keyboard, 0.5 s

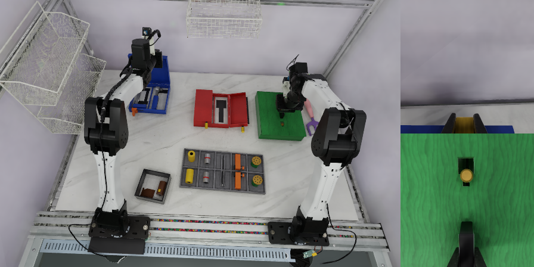R 370 781 584, 1 97 25, 100 0 -4, 12. L -180 645 777, 6 34 94, 100 0 -6, 16. Camera 853, 2 86 51, 100 -2 0

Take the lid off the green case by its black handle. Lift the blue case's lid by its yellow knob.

R> x12 L> d2 f10 w29 i2 x16
